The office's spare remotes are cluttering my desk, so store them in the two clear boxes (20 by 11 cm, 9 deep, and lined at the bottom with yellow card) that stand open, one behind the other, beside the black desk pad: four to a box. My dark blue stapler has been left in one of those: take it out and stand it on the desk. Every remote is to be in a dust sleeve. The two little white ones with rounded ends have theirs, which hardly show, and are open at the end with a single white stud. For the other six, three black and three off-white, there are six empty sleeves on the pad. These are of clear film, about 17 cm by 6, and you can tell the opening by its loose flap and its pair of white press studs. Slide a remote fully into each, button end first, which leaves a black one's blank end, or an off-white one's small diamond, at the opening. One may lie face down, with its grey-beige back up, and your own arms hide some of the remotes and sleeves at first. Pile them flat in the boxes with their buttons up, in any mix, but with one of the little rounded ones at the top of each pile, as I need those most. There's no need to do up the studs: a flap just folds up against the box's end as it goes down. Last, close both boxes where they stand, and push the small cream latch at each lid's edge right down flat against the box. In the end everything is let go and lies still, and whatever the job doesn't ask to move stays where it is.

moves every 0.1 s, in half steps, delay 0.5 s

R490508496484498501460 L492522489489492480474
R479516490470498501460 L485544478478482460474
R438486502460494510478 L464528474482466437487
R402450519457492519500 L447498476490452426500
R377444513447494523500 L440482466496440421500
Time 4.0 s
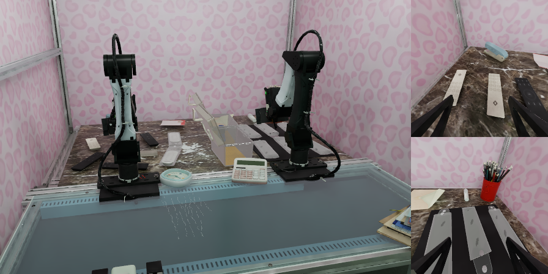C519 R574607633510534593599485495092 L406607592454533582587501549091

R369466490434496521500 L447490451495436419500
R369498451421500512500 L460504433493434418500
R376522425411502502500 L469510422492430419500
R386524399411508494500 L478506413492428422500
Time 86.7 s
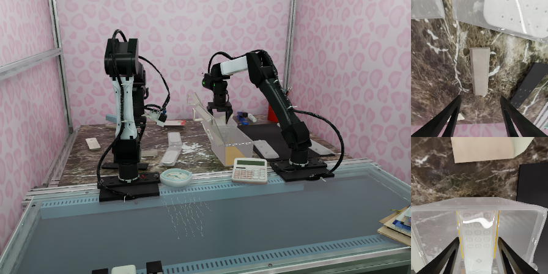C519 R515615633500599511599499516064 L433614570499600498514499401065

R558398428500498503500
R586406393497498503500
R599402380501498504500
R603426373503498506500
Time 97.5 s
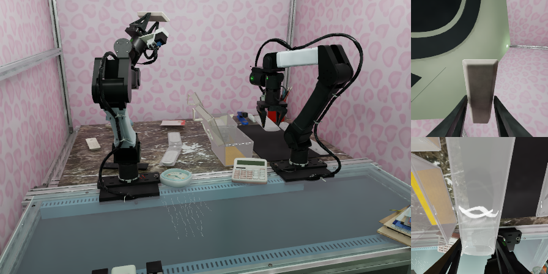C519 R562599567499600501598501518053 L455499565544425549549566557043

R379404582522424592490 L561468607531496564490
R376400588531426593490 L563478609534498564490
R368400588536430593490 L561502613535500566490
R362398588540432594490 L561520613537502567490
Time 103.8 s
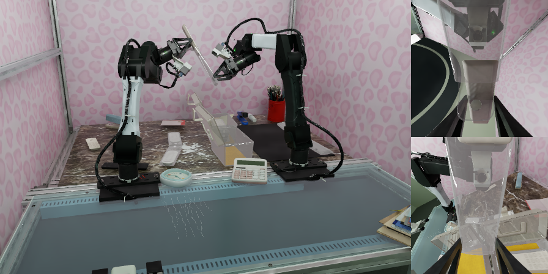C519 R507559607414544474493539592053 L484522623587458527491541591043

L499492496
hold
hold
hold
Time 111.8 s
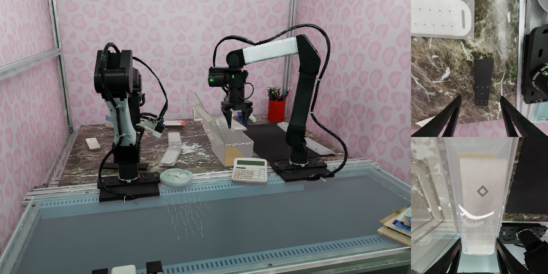C519 R529598554504600495596498527053 L435613539499600498498498400065

R482518525490500501490
R475516526501498507490
R470518529508500511490
R468530522515500513490
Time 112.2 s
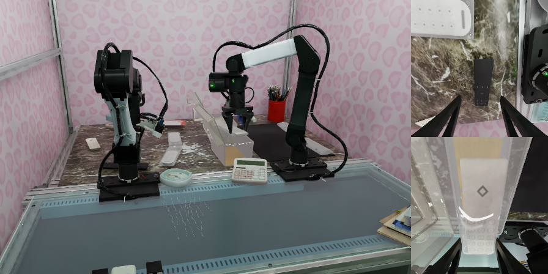C519 R530602553506599486596498527053 L435613539499600498498498400065

R476544515520500512490
R484554510520500509490
R483550508524502510490
R481542510522502512490
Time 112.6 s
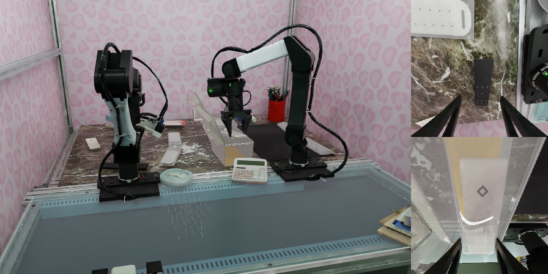C519 R529605555506598482596499527053 L435613539499600498498498400065

R483536511521502513490
R481532512519504515490
R483530514518504513490
R486524511515502510490
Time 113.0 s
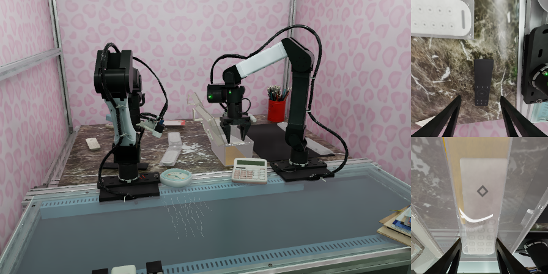C519 R529614555506599488596498528053 L435613539499600498498498400065

R490516507513500507490
R490508507511500506490
R490500510508502506490
R488496511508502506490
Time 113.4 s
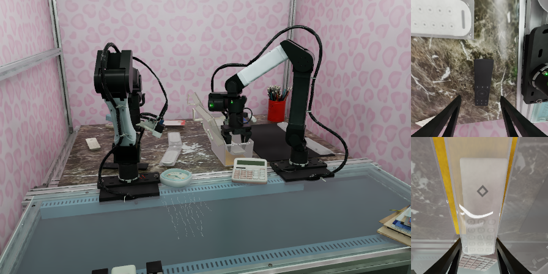C519 R529621554504600494596498528053 L435613539499600498498498400065

R490496510507502504490
R490496510507502504490
R491496511507502504490
R491496508506502503490
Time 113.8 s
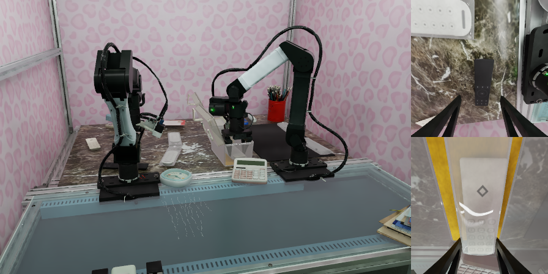C519 R530624554503600497596498529053 L435613539499600498498498400065

R494496506
R496496504
R496496501
R496496501
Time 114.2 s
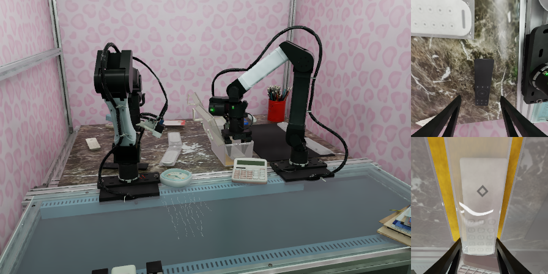C519 R529624555503600498596498528053 L435613539499600498498498400065

R497496500
R497498500
R497498500
R497498500
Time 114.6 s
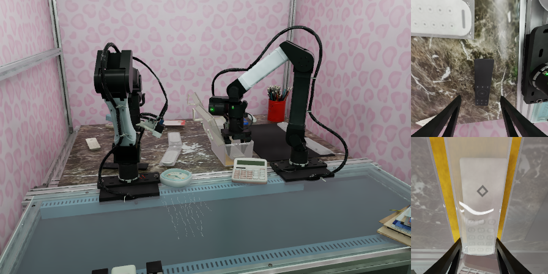C519 R529624555502600500596498527053 L435613539499600498498498400065

R497498500
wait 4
R500500500499500501514
R500500500499500501508
R500500500499500501506
hold
hold
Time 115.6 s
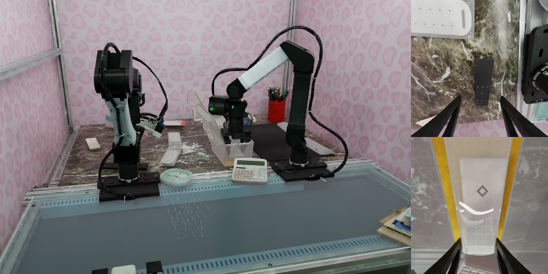C519 R528623555502600500596499527053 L435613539499600498498498400065

hold
hold
R504494496499498499500
R510488493499498496500
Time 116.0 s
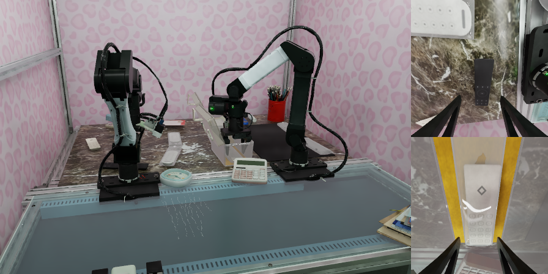C519 R528623555501600500596499527061 L435613539499600498498498400065

R514474492497498494500
R517462495497500491500
R520442492496500490500
R526430492496500487500
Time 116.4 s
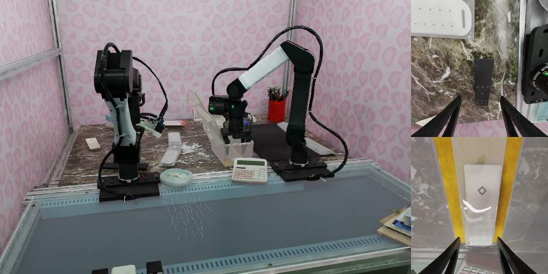C519 R528623555501600500596499527061 L435613539499600498498498400065

R527414493496498487514
R527404496495498489514
R533412526496490493508
R541424555497480497500
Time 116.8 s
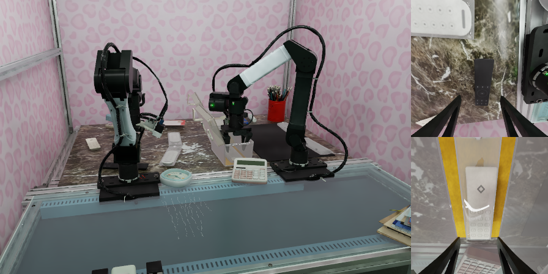C519 R528617555501600500596499527061 L435613539499600498498498400065

R570456591499482496500
R588476607499480496500
R610494606497482494500
R618500600499478496500
